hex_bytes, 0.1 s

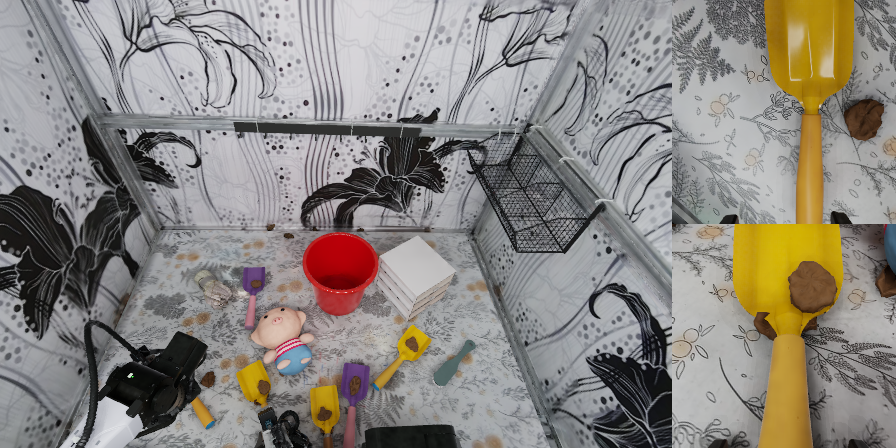R -115 876 173, -39 58 72, 87 -1 49, 53. L -319 771 209, -25 94 23, 70 1 72, 40. Camera 893, 2 73 69, 100 -3 0

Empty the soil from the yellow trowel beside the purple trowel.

8008008008008008006F48008008008008008008E6
